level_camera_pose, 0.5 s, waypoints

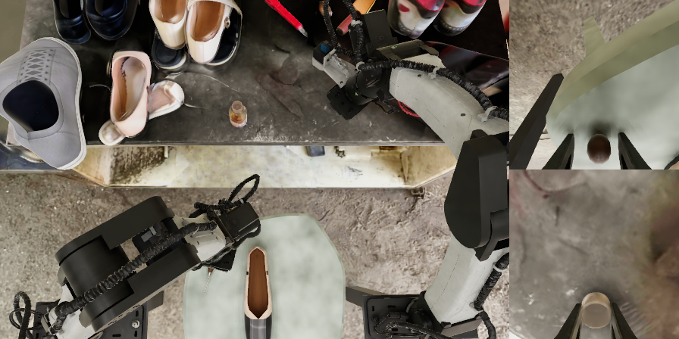R 185 735 328, -16 97 18, 75 0 67, 26. L -92 886 7, -6 98 -17, 97 2 -23, 41. Camera 1251, 1 97 24, 100 -1 0
R546684332484597518575500567026 L477722252494598483597502477041

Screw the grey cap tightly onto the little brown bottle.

R544665330478594526575500566019 L476696255504599484598492480042
